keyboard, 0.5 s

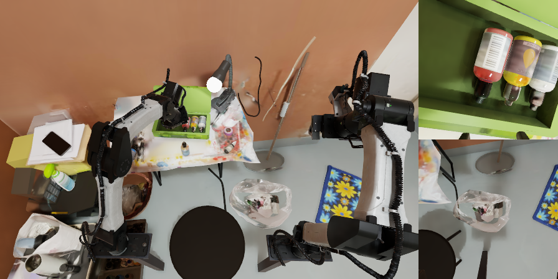R 351 543 405, 2 88 47, 100 1 -5, 94. L -135 752 619, 17 90 40, 94 -27 22, 33. Camera 855, -1 82 57, 100 2 0

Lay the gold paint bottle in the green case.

L> a8 r15 s23 k14 q11 l10 z10
